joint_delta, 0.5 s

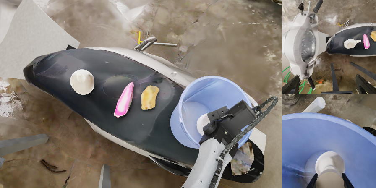R joints -21 122 85 -22 15 14, 464 -453 1045, 37 -41 -83, -65 -76 8, 38. L joints 12 77 99 -84 6 12, 275 271 1321, 48 -1 -87, -3 -100 -1, 93. Camera 280 -104 1853, 16 -6 -99, 44 -89 13

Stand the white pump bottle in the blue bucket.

R497525487515500489462
